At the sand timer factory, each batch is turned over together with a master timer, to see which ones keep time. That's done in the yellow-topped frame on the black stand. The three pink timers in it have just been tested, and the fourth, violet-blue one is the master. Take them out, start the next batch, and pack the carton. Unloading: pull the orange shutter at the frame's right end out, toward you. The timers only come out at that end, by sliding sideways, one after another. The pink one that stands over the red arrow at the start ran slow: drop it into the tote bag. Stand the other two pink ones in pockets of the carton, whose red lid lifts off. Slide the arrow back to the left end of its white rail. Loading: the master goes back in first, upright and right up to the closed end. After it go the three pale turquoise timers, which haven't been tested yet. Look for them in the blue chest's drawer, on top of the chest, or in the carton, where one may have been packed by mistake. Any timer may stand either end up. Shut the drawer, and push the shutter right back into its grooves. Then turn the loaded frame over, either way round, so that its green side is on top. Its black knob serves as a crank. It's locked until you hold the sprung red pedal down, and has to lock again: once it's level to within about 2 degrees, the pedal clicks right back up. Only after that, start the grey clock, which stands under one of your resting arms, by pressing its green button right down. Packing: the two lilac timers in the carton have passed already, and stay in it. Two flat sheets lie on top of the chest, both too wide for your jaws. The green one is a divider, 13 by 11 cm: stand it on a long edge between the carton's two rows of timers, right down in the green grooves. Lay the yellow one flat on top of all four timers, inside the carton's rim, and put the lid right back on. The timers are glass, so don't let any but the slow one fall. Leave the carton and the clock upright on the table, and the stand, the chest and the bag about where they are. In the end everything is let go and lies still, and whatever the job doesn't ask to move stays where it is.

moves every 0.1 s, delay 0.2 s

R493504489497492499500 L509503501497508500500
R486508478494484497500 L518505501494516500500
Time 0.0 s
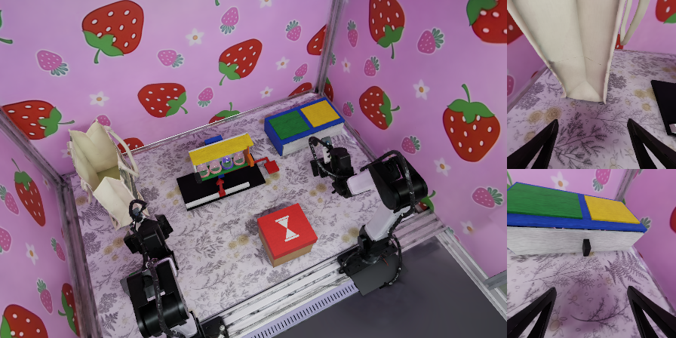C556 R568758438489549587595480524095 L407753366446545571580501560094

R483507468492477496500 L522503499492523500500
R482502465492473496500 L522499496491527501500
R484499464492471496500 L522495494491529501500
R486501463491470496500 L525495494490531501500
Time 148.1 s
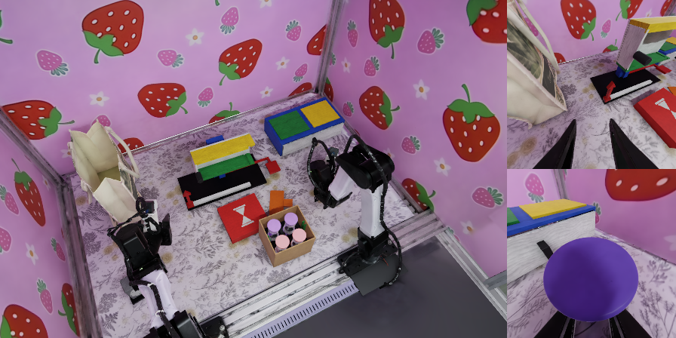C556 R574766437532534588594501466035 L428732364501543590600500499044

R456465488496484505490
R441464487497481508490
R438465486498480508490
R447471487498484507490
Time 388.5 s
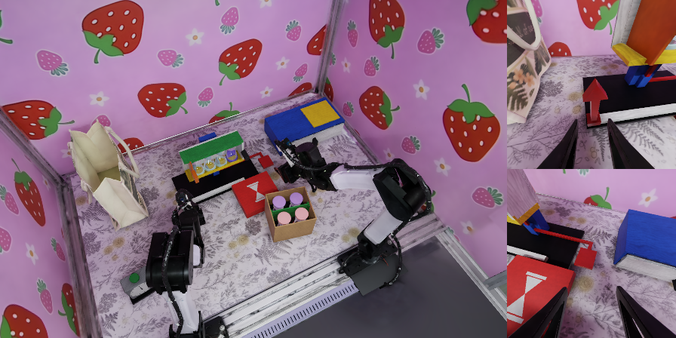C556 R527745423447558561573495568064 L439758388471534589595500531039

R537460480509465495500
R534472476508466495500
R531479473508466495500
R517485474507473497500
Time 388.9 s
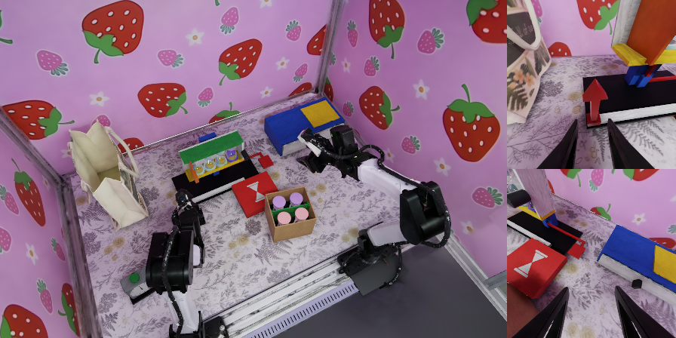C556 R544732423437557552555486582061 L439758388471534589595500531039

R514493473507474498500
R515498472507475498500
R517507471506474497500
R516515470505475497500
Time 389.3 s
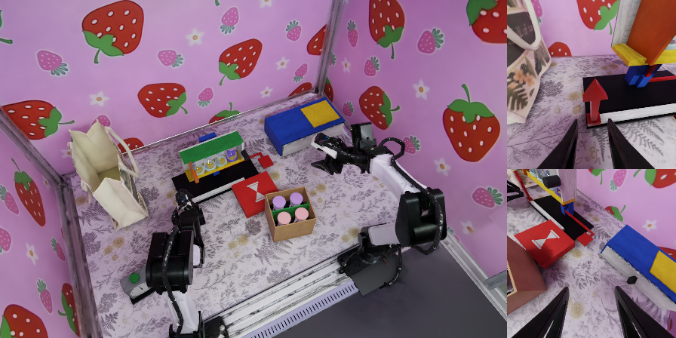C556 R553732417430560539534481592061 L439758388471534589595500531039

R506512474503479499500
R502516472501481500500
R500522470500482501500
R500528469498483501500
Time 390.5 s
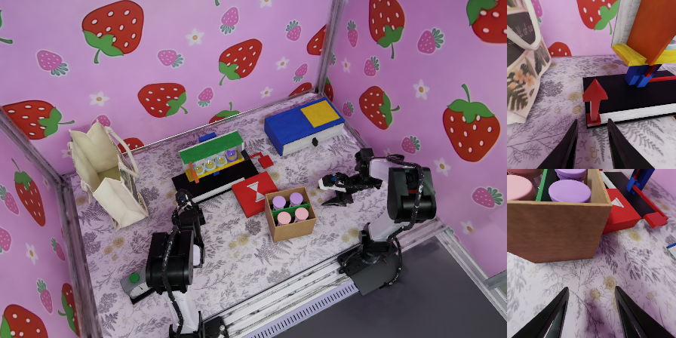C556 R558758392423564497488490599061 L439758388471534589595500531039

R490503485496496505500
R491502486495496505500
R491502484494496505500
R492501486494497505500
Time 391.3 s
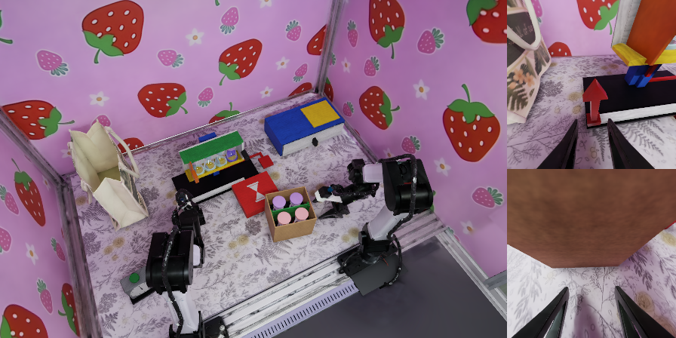C556 R555764383422561485480498598061 L439758388471534589595500531039

R494498489496498504500
R495497491496499504500
R495496494496500504500
R495495495497500504500
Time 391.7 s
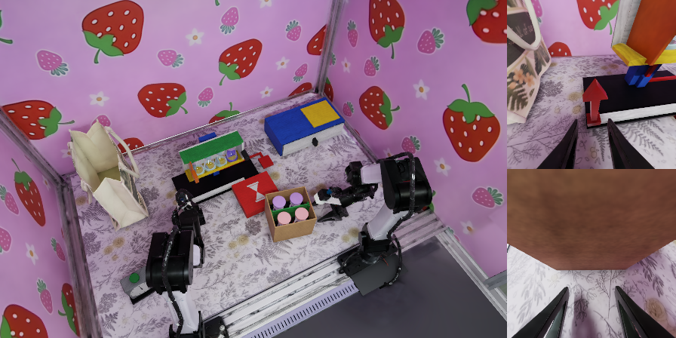C556 R554766380422560482478500597061 L439758388471534589595500531039

R496495495497500503500
R496495495496500503500
R496495495496500503500
R497496495497500503500
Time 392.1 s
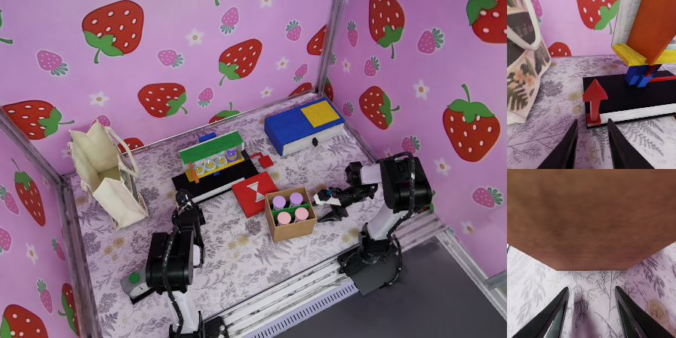C556 R554766380422559482477500597061 L439758388471534589595500531039

R498497495497500502500
R499498496497500501500
R500499497
hold
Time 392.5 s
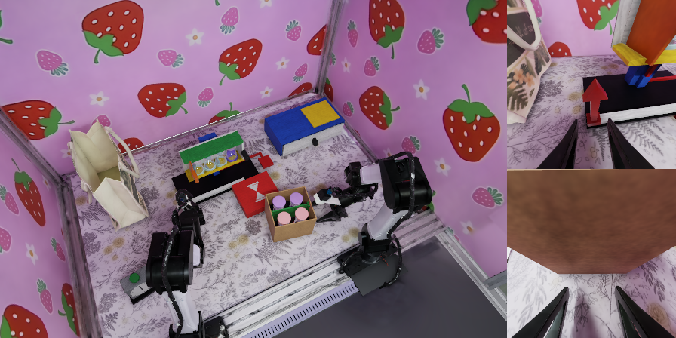C556 R553765380420557481477501597061 L439758388471534589595500531039

hold
hold
hold
hold
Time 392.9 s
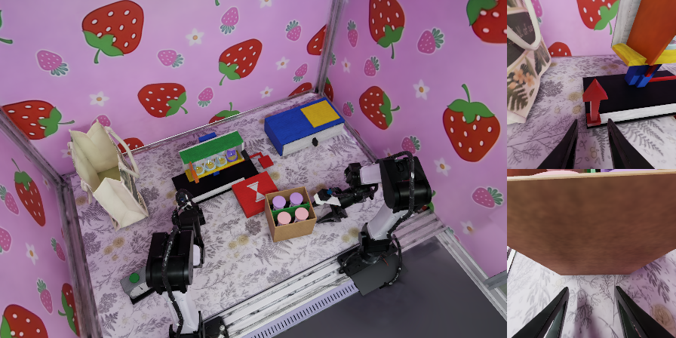C556 R553764379420556480477503597061 L439758388471534589595500531039

R492501506502502502500
R484502510503504504500
R479503507503502504500
R478502505503500503500
R478500505503498502500
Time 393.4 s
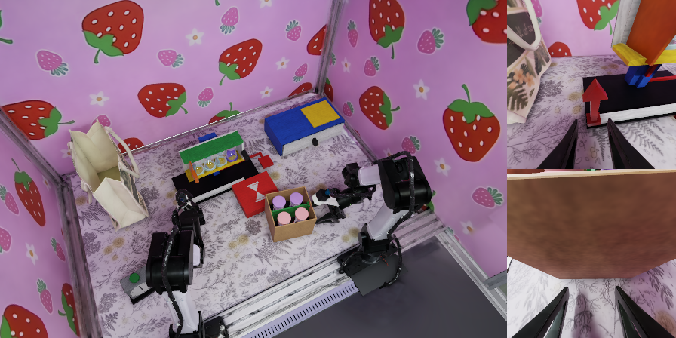C556 R550765378419555479477503597061 L439758388471534589595500531039

R478499503503497501500
R478499501502495501500
R478499500502495501500
R478499501502495501500
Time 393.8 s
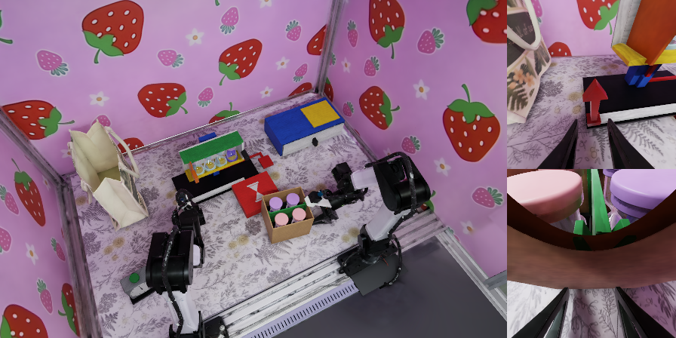C556 R544766377420554476472503596061 L439758388471534589595500531039

R477499501503494501500
R476499501503494501500
R476499501503493501500
R483499503503496501500
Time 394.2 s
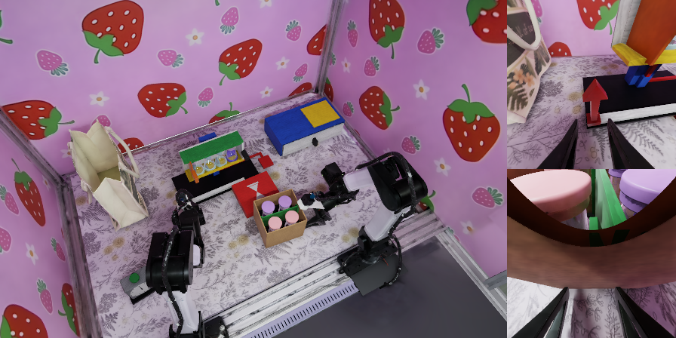C556 R538766374422554469465503594061 L439758388471534589595500531039

R490499506503498501500
R495499507503500501500
R496499507503500501500
R508494504502499497500
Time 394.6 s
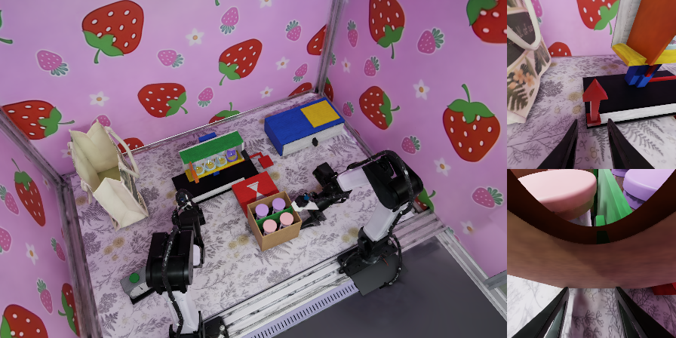C556 R534766373424554464460504591061 L439758388471534589595500531039

R520490500501497492500
R526484508499501491500
R527480515498506491500
R523480520495513491500
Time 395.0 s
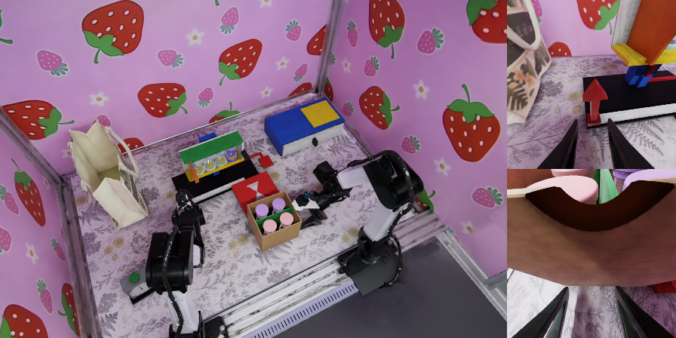C556 R536764373426555462459506591061 L439758388471534589595500531039

R519481521491517491500
R515481522488520491500
R512480525486523491500
R508478526485524491500
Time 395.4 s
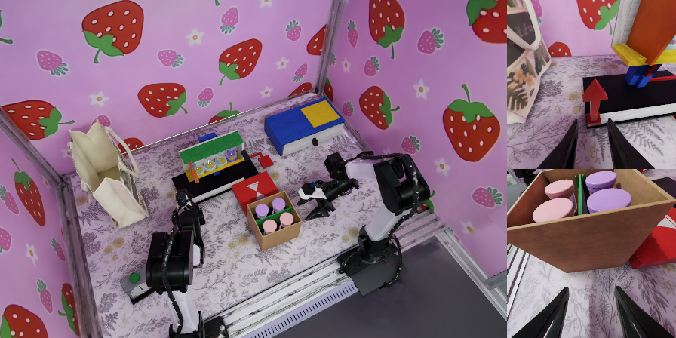C556 R542758379425558469471514595061 L439758388471534589595500531039

R506476528485525491500
R501475530485525491492
R498474532485526491492
R493475534485527491484
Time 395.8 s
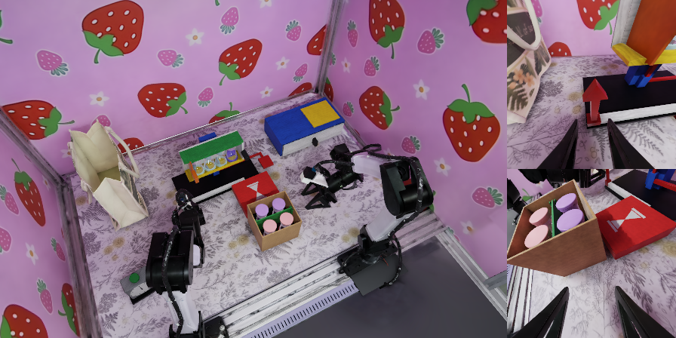C556 R543752387422559477494529595059 L439758388471534589595500531039

R489474535485528491484
R484476536486528491484
R479476538488528492484
R475479540489529492484
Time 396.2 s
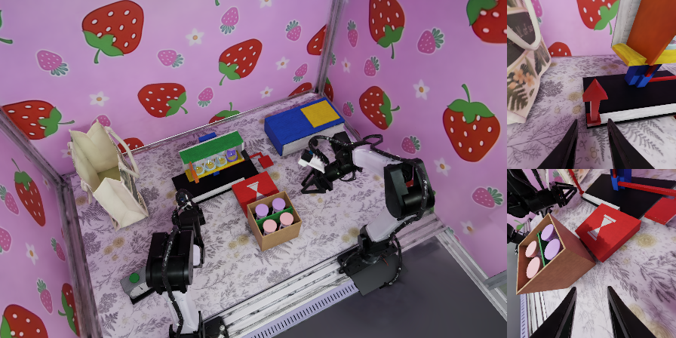C556 R541745395423562485519545587038 L439758388471534589595500531039

R473482542490529492484
R469489543490528493486
R468495544489528493489
R466501543490528493492
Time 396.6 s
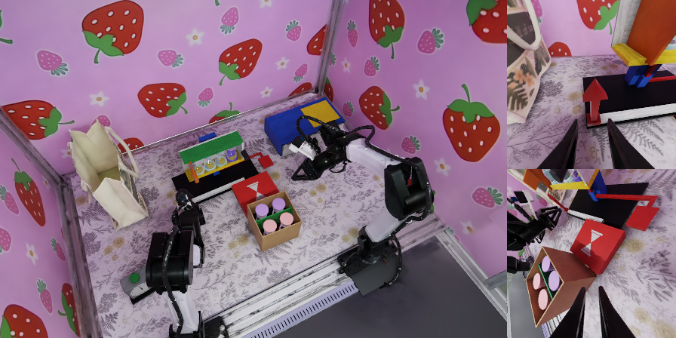C556 R532739403425566492541555573014 L439758388471534589595500531039

R464502543491528494495
R463506542492527494500
R464509542493527495500
R474505536497522497500
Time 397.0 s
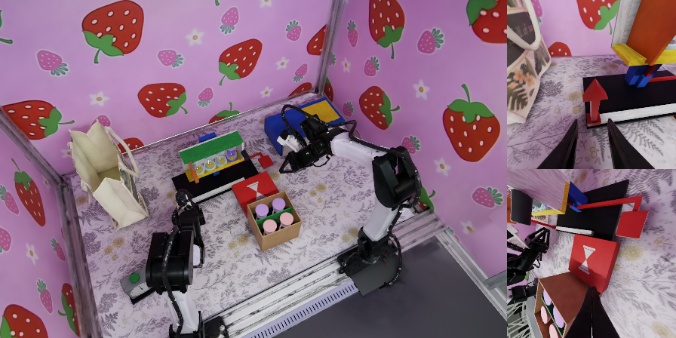C556 R521742410431572496560561552000 L439758388471534589595500531039

R475508535498521497500
R473510535498520497500
R473508534499517498500
R471513531500515499500
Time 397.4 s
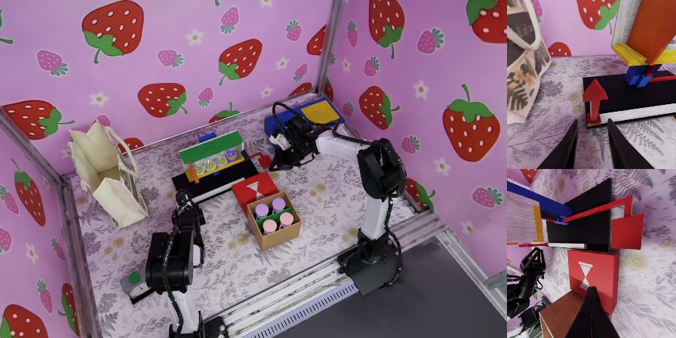C556 R513748416436577499572561532000 L439758388471534589595500531039

R473513530501514499500
R475509529503512500500
R478509522505508501500
R482507517507505502500
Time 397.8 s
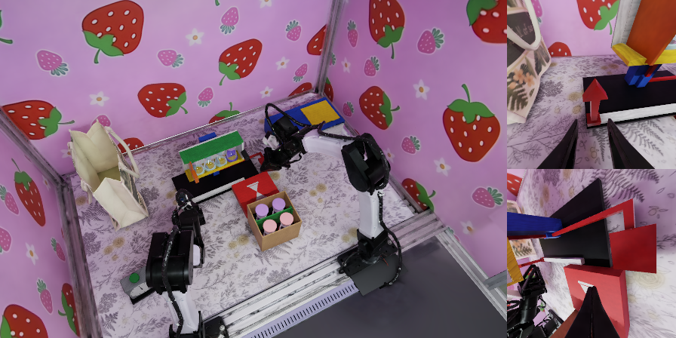C556 R505755420439580500578560519000 L439758388471534589595500531039

R482506515508503503500
R486503515508503502500
R488504514508503502500
R490503514507503502500
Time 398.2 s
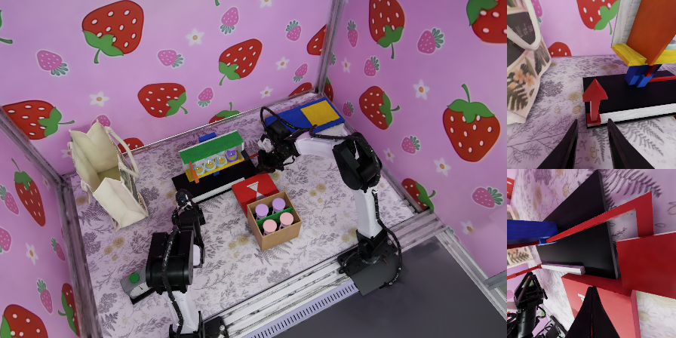C556 R501759420440580500579559516000 L439758388471534589595500531039

R491504513507503502500
R492507511506502501500
R493507510506502501500
R493508509506502501500
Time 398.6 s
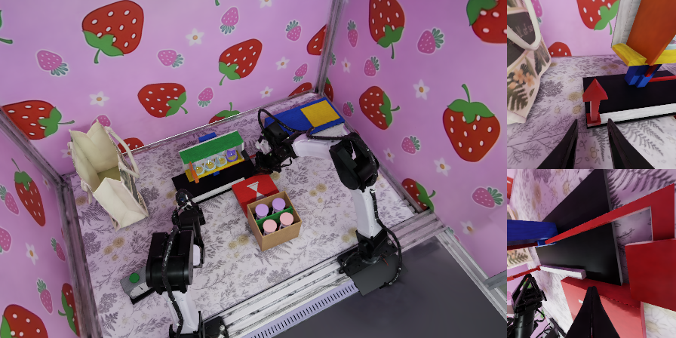C556 R499761420440580500579560516000 L439758388471534589595500531039

R494508509506503500500
R496507509506503500500
R497506510505503500500
R499505510505503500500
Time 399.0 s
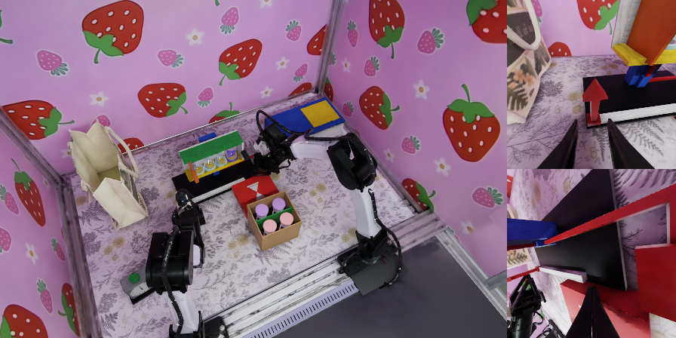C556 R497762419439579501578560517000 L439758388471534589595500531039

R499504510505503500500
R500504510505502500500
R500503510505502500500
R499503509504502500500
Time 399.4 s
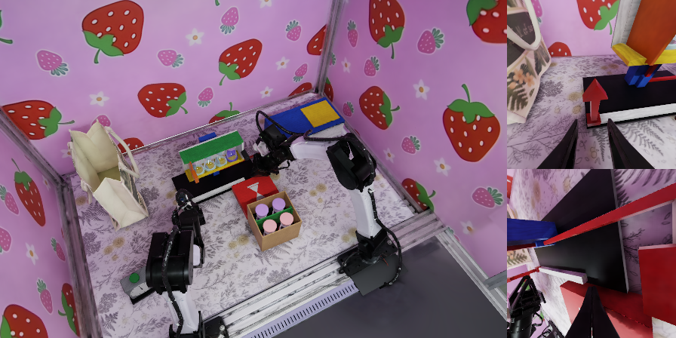C556 R497763420439579501578560517000 L439758388471534589595500531039

R499501507503502500500
R500500505
R500499503
R499498501
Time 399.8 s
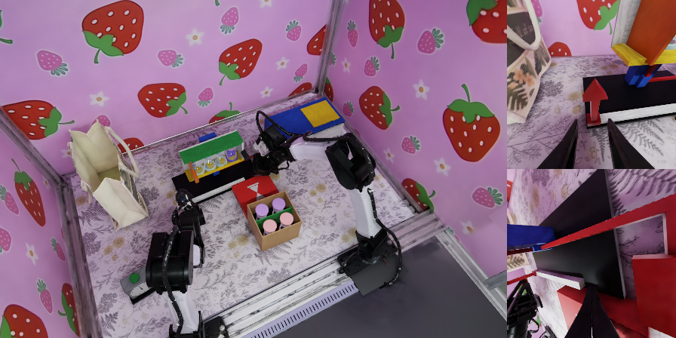C556 R497764421439579505579559517000 L439758388471534589595500531039

R499498501
R500498500
hold
hold
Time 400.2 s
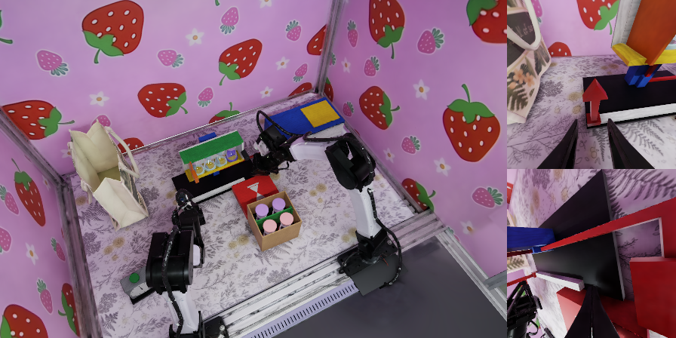C556 R497764422440579506579559517000 L439758388471534589595500531039

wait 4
R500497494501500502500
R500496488502500503500
R503496481
R506497474
R507498472
R508500471
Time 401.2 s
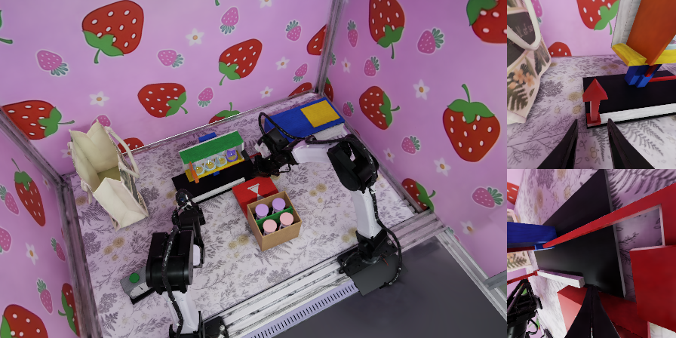C556 R497764420437577508577561518000 L439758388471534589595500531039

R510502468497499497500
R511505464496499496500
R513507461495498495500
R515510460494498494500
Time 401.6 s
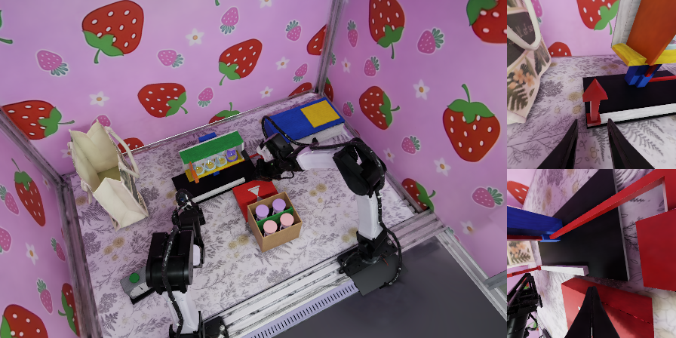C556 R498762415434575512575563520000 L439758388471534589595500531039

R513511471494499494500
R512511480495499494500
R510511486496499494500
R510511487496499494500
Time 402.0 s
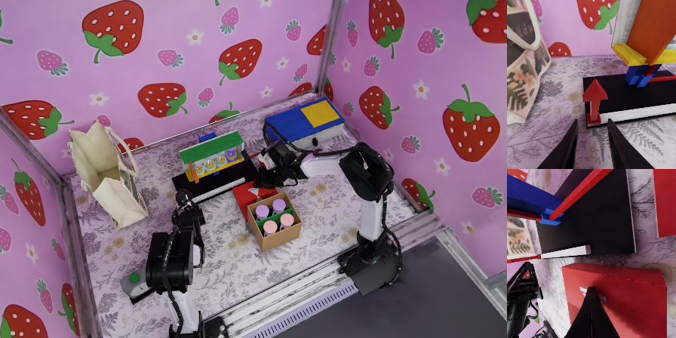C556 R500761407434575509575563521000 L439758388471534589595500531039

R519499489494497491500
R528487491493495487500
R532476502499489485500
R529467514507485486500
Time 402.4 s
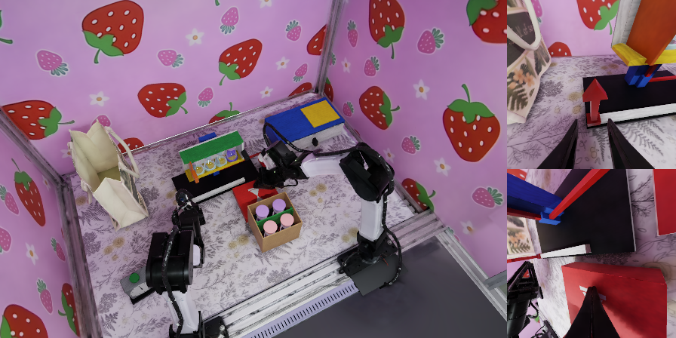C556 R501761406436577507576562520000 L439758388471534589595500531039

R525463523514480489500
R524466523516477488500
R527471524517476487500
R528475526517476486500
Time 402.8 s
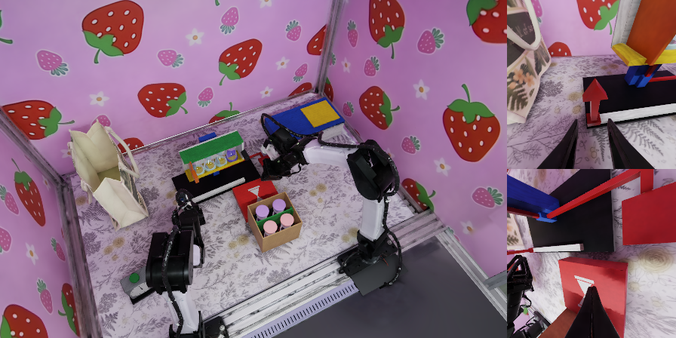C556 R507754411445583504580551532000 L439758388471534589595500531039

R531480527517476485500
R532485528516476484500
R532488529515476484500
R532487530515477485500
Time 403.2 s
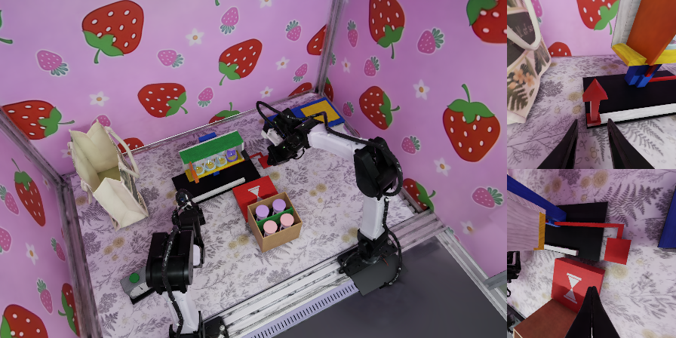C556 R514744421452587510575535556000 L439758388471534589595500531039

R524492520510482488500
R524491520510482488500
R524491523511481488500
R520492521509485490500
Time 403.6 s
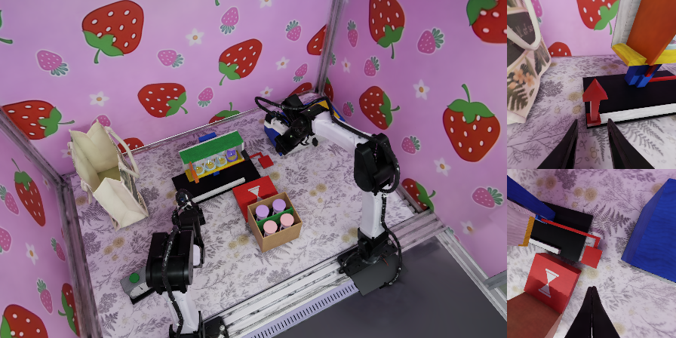C556 R521739431459590515566518573000 L439758388471534589595500531039

R523491525510485490500
R524490527511483489500
R520492523509485490500
R523492526510484490500
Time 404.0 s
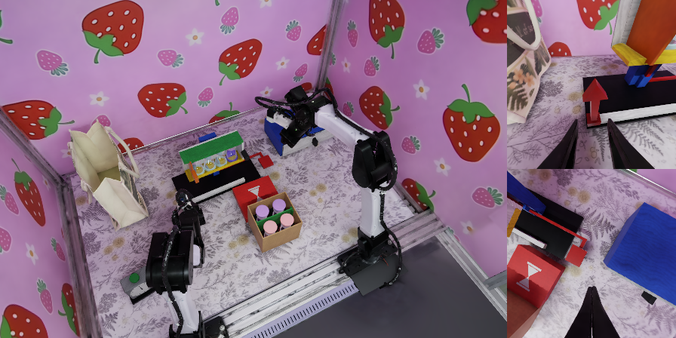C556 R527736439464591520556504582000 L439758388471534589595500531039

R524493527511483489500
R520494524509485491500
R522494528510484490500
R523494530511483489500
